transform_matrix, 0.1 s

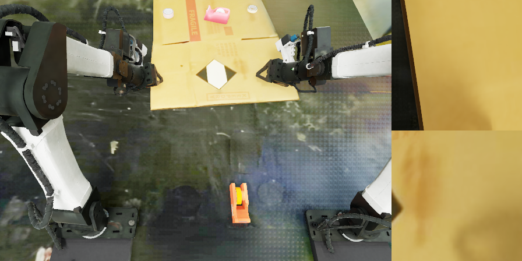R 462 -161 44, 49 50 -71, 19 -86 -48, 46. L 446 212 24, 48 -41 -77, -6 -90 44, 46. Camera -38 75 596, 46 -1 -89, 1 -100 2
right matrix: 0.850 0.186 0.493 0.462 -0.104 -0.858 0.503 -0.161 0.517 -0.479 -0.710 0.044; gripper: 0.046
left matrix: 0.875 -0.061 0.480 0.446 0.165 -0.895 -0.414 0.212 0.455 0.441 -0.773 0.024; gripper: 0.046

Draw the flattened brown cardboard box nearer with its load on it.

right matrix: 0.886 0.104 0.451 0.404 -0.140 -0.869 0.474 -0.176 0.442 -0.483 -0.756 0.031; gripper: 0.045
left matrix: 0.894 -0.120 0.431 0.398 0.124 -0.860 -0.495 0.191 0.430 0.496 -0.754 0.028
